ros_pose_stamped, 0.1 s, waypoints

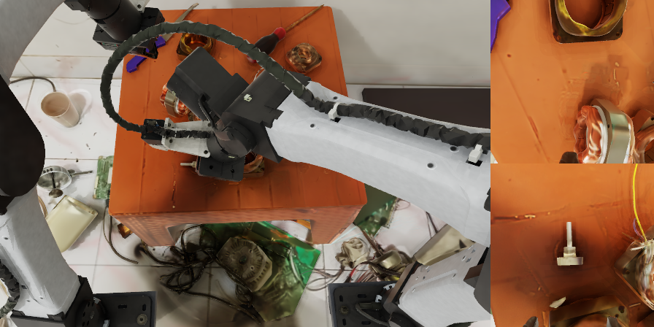R 248 46 85, 19 30 -93, 98 -15 15, 42. L 437 147 114, 16 -24 -96, -31 -93 18, 0. Camera 23 8 615, 37 -3 -93, -4 -100 2
right_pose: {position: {x: 0.2477, y: 0.0459, z: 0.0851}, orientation: {x: -0.737, y: -0.651, z: -0.174, w: 0.050}}
right_gripper: {position: 0.0424}
left_pose: {position: {x: 0.4369, y: 0.1468, z: 0.1138}, orientation: {x: 0.978, y: -0.150, z: 0.099, w: 0.110}}
left_gripper: {position: 0.0000}

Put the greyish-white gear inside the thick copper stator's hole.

right_pose: {position: {x: 0.2477, y: 0.0456, z: 0.0851}, orientation: {x: -0.738, y: -0.650, z: -0.174, w: 0.050}}
right_gripper: {position: 0.0419}
left_pose: {position: {x: 0.4364, y: 0.1471, z: 0.1138}, orientation: {x: 0.977, y: -0.153, z: 0.097, w: 0.115}}
